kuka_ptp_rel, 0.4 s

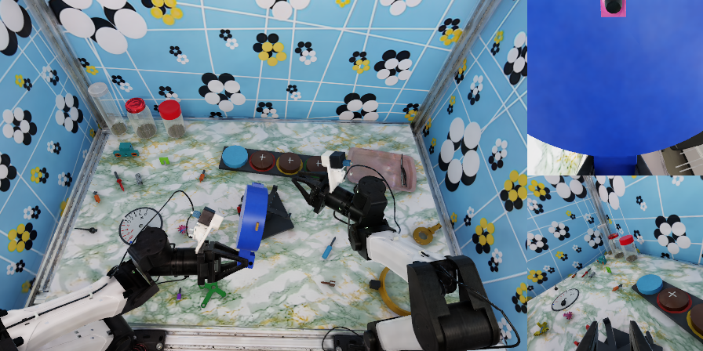R joints 11 84 33 47 -44 16, 361 -116 211, 57 82 -6, 76 -56 -32, 26. L joints -42 59 17 37 44 -47, 145 16 210, 6 -100 -6, -63 -8 77, 26. Camera -93 -31 884, 56 1 -83, 2 -100 1

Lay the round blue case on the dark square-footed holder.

R: PTP_REL {A1 4.46, A2 -0.70, A3 4.20, A4 1.53, A5 -14.70, A6 2.78}
R: GRIP(17.4)
L: PTP_REL {A1 0.13, A2 -0.02, A3 0.11, A4 0.10, A5 0.09, A6 -0.49}
L: GRIP(0.0)
